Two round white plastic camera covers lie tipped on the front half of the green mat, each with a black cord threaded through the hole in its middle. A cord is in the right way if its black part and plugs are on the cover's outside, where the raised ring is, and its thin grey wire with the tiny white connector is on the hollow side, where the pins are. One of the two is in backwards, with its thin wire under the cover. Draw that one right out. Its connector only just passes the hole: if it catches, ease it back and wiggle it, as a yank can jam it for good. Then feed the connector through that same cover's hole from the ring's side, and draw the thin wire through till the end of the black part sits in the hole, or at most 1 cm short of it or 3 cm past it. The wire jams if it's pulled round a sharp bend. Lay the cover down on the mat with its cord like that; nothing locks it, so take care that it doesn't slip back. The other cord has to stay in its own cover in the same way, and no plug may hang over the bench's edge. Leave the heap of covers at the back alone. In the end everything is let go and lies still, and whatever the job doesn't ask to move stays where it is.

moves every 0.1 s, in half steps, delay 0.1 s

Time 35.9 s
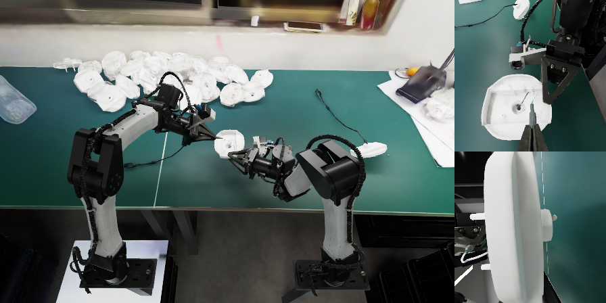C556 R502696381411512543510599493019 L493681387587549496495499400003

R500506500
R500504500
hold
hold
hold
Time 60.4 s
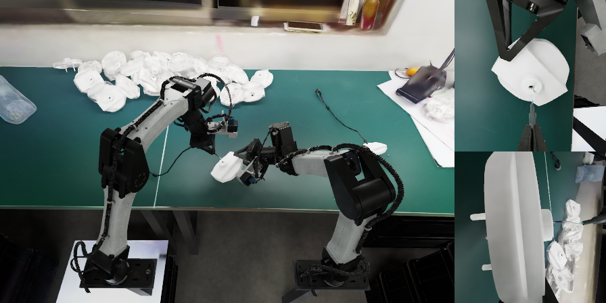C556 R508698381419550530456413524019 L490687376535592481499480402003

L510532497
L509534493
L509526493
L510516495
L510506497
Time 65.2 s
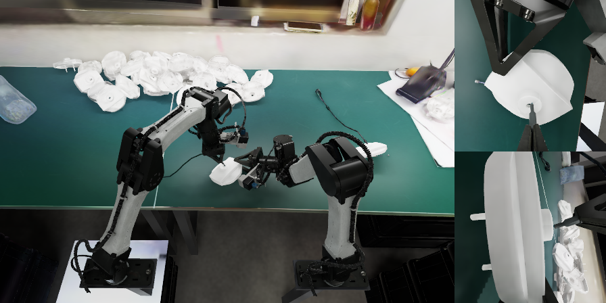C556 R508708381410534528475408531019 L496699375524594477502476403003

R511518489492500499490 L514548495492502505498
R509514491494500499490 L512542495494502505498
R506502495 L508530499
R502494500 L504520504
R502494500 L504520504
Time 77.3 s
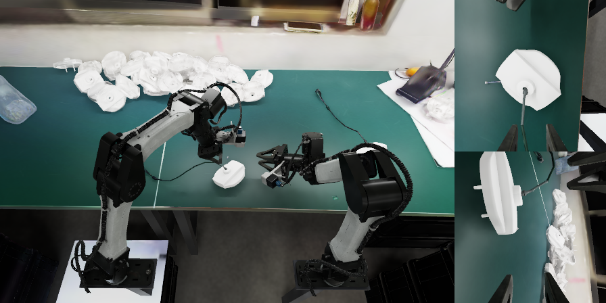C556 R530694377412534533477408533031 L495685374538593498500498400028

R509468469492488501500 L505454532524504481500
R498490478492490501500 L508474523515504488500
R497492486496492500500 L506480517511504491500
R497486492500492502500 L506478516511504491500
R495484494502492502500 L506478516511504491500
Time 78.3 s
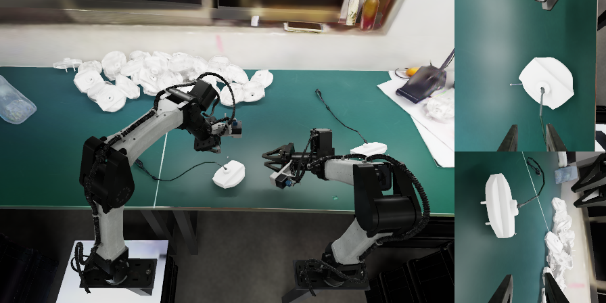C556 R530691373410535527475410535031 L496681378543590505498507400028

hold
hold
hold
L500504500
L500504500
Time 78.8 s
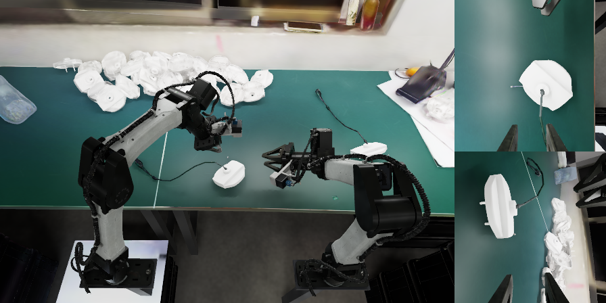C556 R530691373410535527475410535031 L496681378544590505498507400028

L500504500
hold
hold
hold
hold
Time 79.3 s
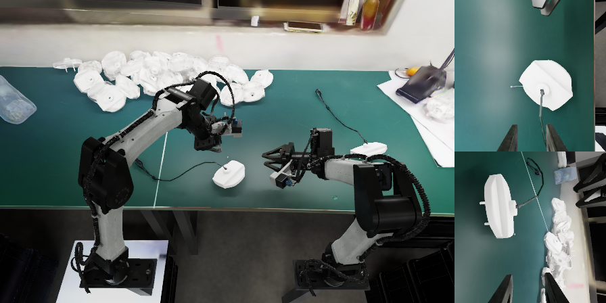C556 R530691373410535527475410535031 L496681378544590505498507400028

hold
hold
hold
hold
hold
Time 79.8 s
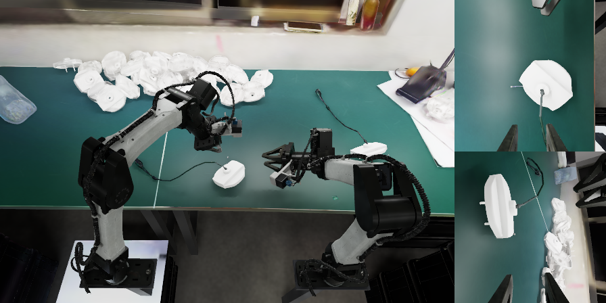C556 R530691373410535527475410535031 L496681378544590505498507400028

done
